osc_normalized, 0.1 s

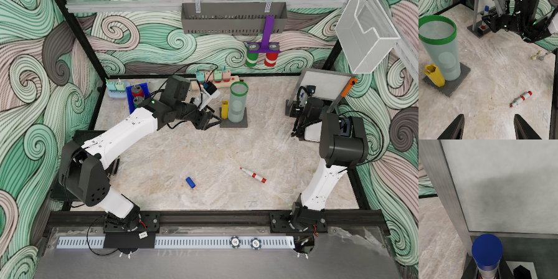R 497 -389 91, 93 -16 -35, -16 -99 0, 17. L 314 -4 237, 26 -78 -57, -86 -45 23, 54. Camera -157 2 876, 51 2 -86, 0 -100 -2

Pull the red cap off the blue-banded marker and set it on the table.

[0.001, 0.000, 0.017, 0.000, -0.006, 0.000, 1.00, -0.064, 0.031, -0.058, 0.004, 0.033, -0.026, 0.04]
